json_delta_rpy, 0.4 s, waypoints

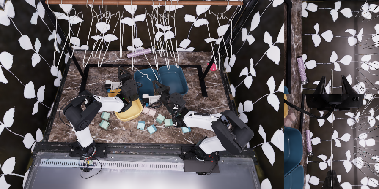R 320 -47 223, 86 52 -1, 2 -1 100, 3. L 395 143 227, 90 44 0, 0 0 100, 26. Camera -170 9 961, 49 1 -87, 3 -100 0

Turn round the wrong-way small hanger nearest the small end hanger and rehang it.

{"right": {"position": {"x": -3.5, "y": -42.1, "z": -18.1}, "rotation": {"roll": 10.7, "pitch": 12.8, "yaw": -6.2}, "grip": 0.00}, "left": {"position": {"x": -55.5, "y": -17.3, "z": 2.9}, "rotation": {"roll": 8.6, "pitch": 4.9, "yaw": -3.7}}}
